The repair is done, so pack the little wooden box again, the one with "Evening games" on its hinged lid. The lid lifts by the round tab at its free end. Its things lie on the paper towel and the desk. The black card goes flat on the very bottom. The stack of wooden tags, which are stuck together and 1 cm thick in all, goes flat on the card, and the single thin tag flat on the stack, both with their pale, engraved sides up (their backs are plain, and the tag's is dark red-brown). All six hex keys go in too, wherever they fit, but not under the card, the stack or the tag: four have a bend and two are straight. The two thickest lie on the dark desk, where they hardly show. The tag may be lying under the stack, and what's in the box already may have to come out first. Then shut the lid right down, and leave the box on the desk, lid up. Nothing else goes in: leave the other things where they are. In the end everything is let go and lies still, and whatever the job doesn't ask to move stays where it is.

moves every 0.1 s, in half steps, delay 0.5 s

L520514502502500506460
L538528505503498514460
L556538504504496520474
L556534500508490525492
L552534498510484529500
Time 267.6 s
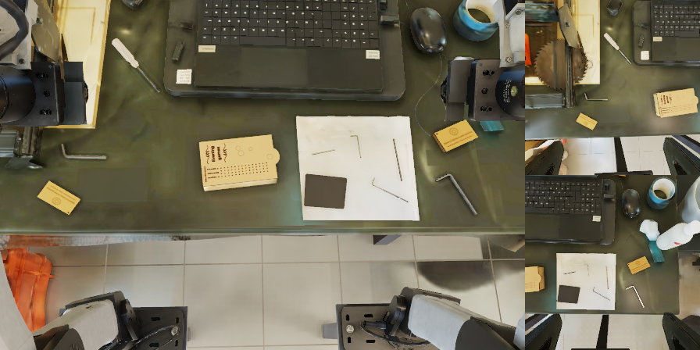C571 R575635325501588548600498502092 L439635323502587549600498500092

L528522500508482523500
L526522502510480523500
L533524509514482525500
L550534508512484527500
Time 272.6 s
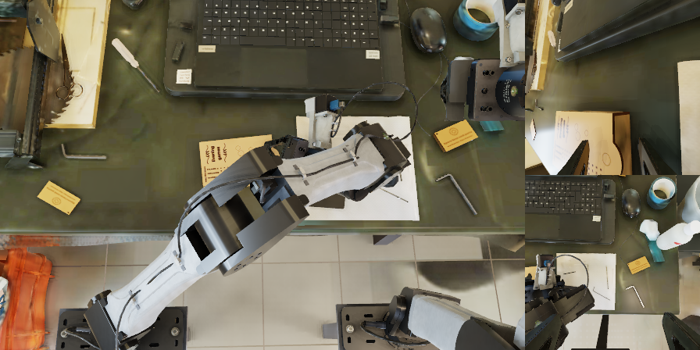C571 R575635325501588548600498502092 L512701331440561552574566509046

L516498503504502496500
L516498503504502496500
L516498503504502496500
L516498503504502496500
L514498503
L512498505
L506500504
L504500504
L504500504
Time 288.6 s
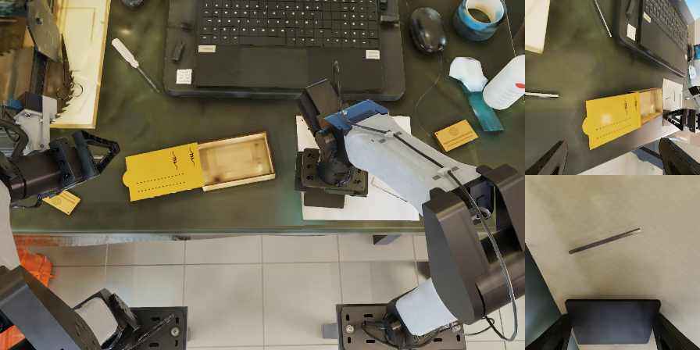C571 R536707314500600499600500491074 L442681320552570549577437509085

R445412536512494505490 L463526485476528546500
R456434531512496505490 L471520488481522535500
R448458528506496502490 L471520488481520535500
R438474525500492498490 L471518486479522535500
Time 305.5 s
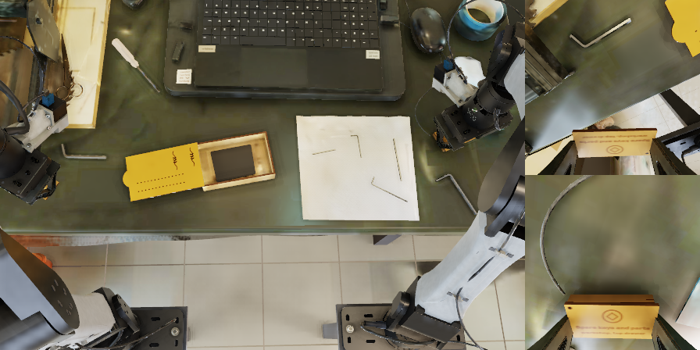C571 R598706339501600499591500542069 L418681309500600499587500451067

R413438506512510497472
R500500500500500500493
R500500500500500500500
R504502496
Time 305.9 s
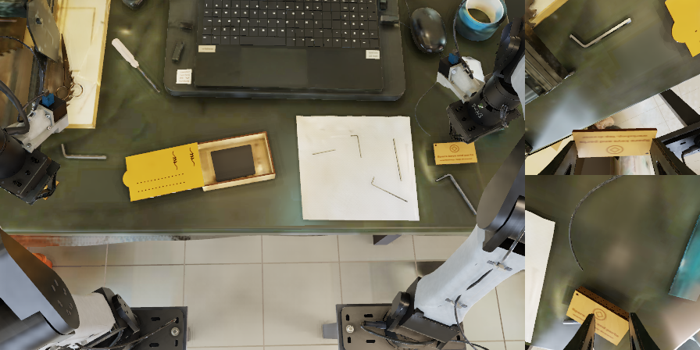C571 R595698337501600500591499541030 L418681309500600499587500451067

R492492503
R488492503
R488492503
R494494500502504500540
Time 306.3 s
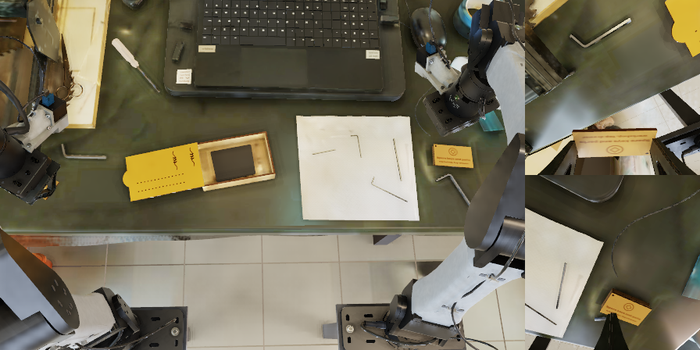C571 R587693338502600502591498541000 L418681309500600499587500451067

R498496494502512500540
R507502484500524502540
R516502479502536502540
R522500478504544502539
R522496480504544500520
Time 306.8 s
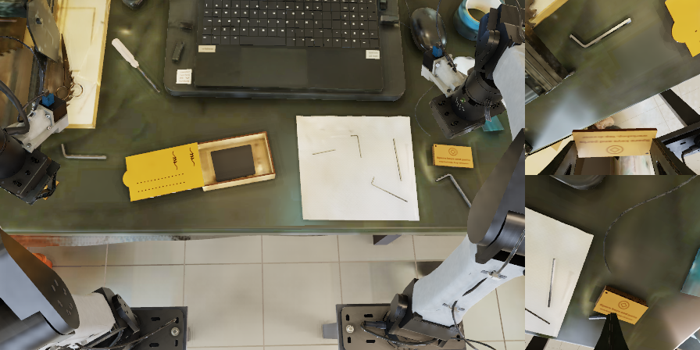C571 R588694337502600501591498540009 L418681309500600499587500451067

R513490489506536500505
R508488495508534499500
R508488497508532499500
R508488497508530501500
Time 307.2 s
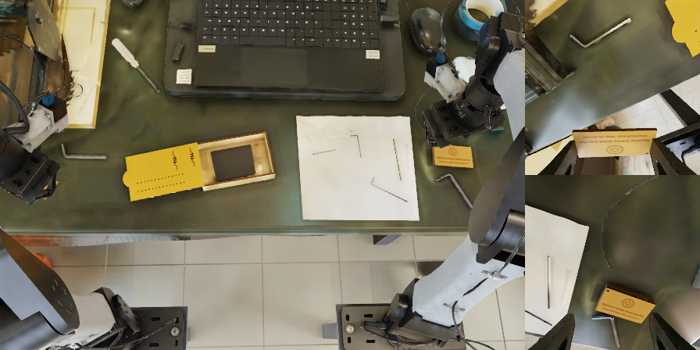C571 R590697334501600497595500532076 L418681309500600499587500451067

R508486501510528499500
R504488500510528499500
R502488502508528501500
R502482504508522501500
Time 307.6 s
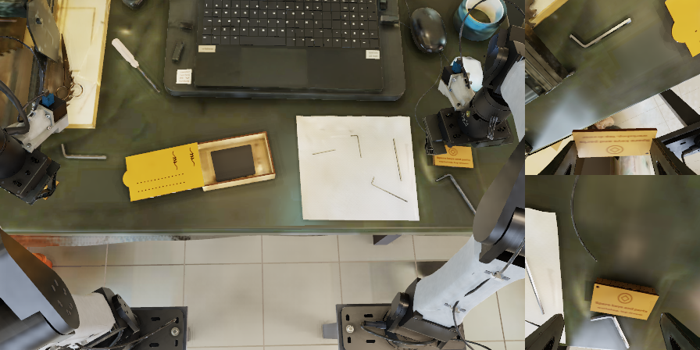C571 R592700330500600495599501515088 L418681309500600499587500451067

R501480508510514501500
R497480508510508501500
R497480508508506501500
R495478508508506501500
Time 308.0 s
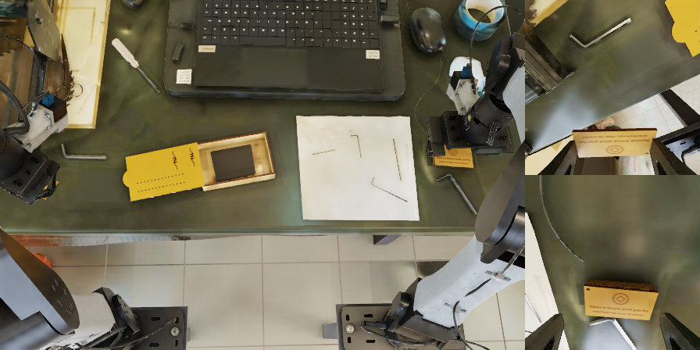C571 R594702329500600495600500503088 L418681309500600499587500451067

R497478510508506499500
R497478510508506501500
R497478510508504501500
R497478510510504499500
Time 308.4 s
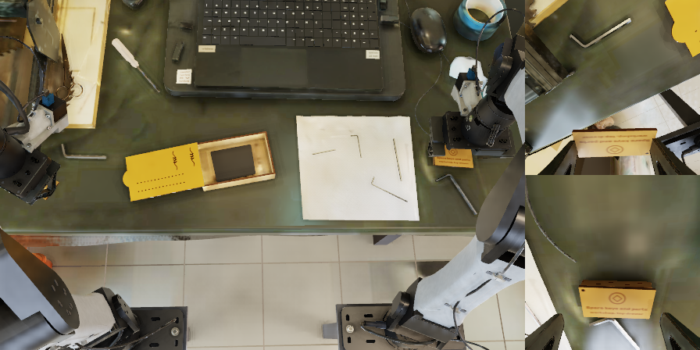C571 R594702329500600495600500497088 L418681309500600499587500451067

R497478510510504499500
R495478510508504501500
R495478508508504501500
R497476510508504501500
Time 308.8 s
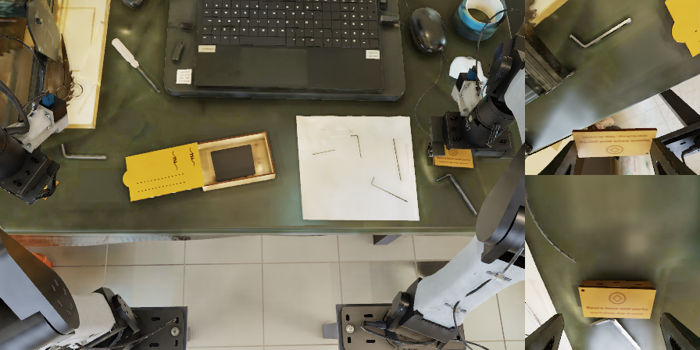C571 R594702329500600495600500496088 L418681309500600499587500451067

R497478510508504501500
R497476510508504501500
R495476510508504501500
R497476510508504501500
R497476510508504501500
R497476510508504499500
R497478510508504501500
R497478510508504501500
R497478510508504501500
R497476510508504501500
R497478510508504501500
R497478510508504499500
R498494502508504499500
R498508496508504499500
R497508492506504500500
R498510494506504500500
R500508504508504501500
R498508504506502500500
R496506504
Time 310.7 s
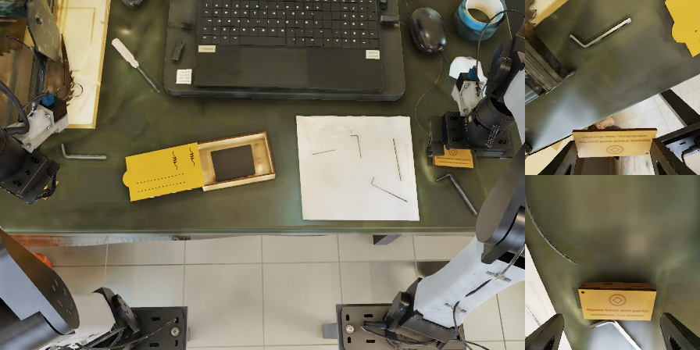C571 R594703329500600496600500496088 L418681309500600499587500451067

R496506502
R496508500500502502500
R494508500
R494508500
